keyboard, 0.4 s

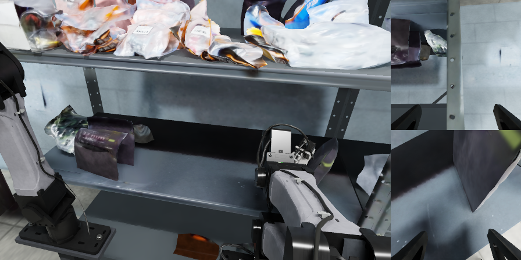R 235 458 507, 46 63 63, 72 15 -67, 78. L -547 301 575, 18 58 80, -97 -3 24, 92. Camera 531, 0 51 86, 100 0 0

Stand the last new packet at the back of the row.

R> d16 r1 s16 k1 e2 j1
